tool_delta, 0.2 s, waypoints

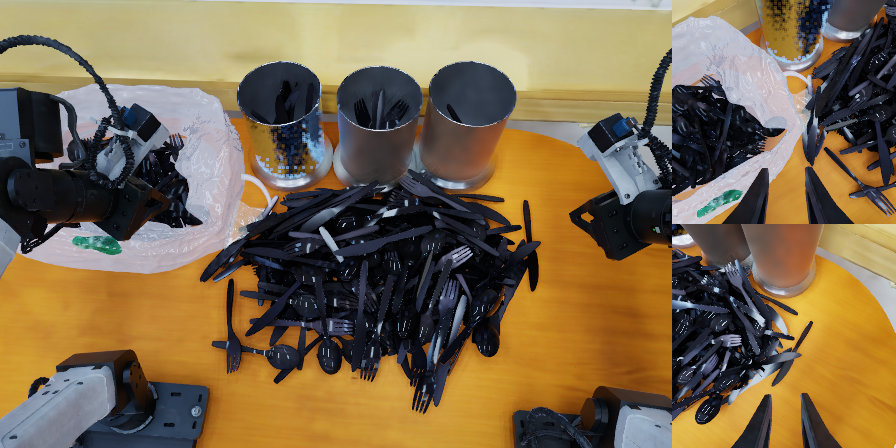R 298 542 298, -25 82 51, 90 0 44, 22. L -260 542 332, 32 82 48, 82 1 -57, 28. Camera 729, -3 88 47, 100 3 0

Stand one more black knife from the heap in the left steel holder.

done
